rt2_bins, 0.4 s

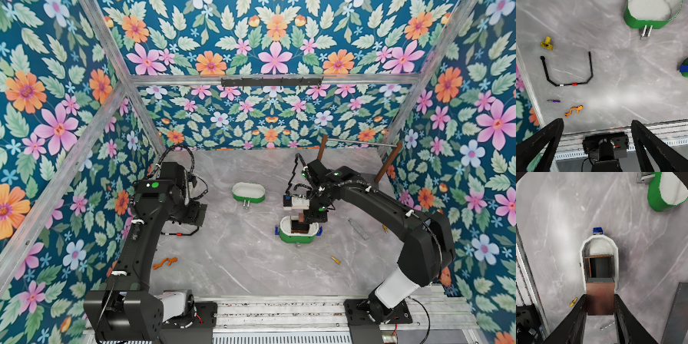R 274 -102 149, 4 24 -97, 99 -12 1, 35. L 251 294 206, 25 -5 -97, -18 -98 0, 88. Camera -114 71 888, 63 0 -78, -2 -100 -1

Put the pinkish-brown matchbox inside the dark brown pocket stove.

0 130 132 112 129 128 133 165 128 128 128 128 128 128 16
